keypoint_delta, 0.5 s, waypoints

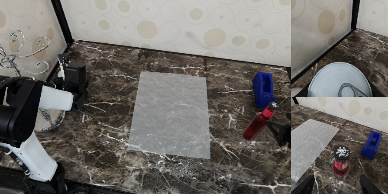R 409 558 338, -31 48 82, 94 1 35, 75. L -305 640 586, -48 39 79, 87 7 49, 73. Camera 754, 0 80 61, 100 -1 0

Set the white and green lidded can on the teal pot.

R500501500496500497504500501 L499493502468481488540493528
